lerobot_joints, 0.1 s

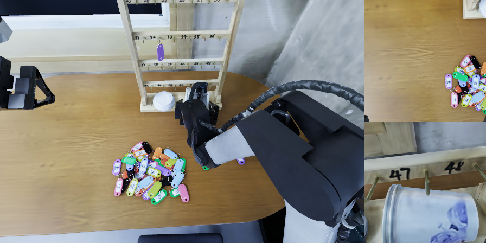R joints 31 118 47 48 32 16, 459 -57 65, 95 -5 -32, -8 -99 -7, 93. L joints 13 76 98 -85 6 12, 269 273 310, 46 0 -89, 0 -100 0, 93. Camera 55 3 548, 56 -2 -83, -2 -100 1
{"right_j1.pos": 30.9, "right_j2.pos": 117.6, "right_j3.pos": 47.4, "right_j4.pos": 47.6, "right_j5.pos": 32.2, "right_j6.pos": 16.5, "right_grip.pos": 100, "left_j1.pos": 13.1, "left_j2.pos": 76.3, "left_j3.pos": 98.1, "left_j4.pos": -85.0, "left_j5.pos": 6.5, "left_j6.pos": 11.6, "left_grip.pos": 100}

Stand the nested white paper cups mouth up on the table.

{"right_j1.pos": 29.5, "right_j2.pos": 118.9, "right_j3.pos": 48.4, "right_j4.pos": 48.0, "right_j5.pos": 30.1, "right_j6.pos": 16.3, "right_grip.pos": 100, "left_j1.pos": 13.1, "left_j2.pos": 76.3, "left_j3.pos": 98.1, "left_j4.pos": -85.0, "left_j5.pos": 6.5, "left_j6.pos": 11.6, "left_grip.pos": 100}
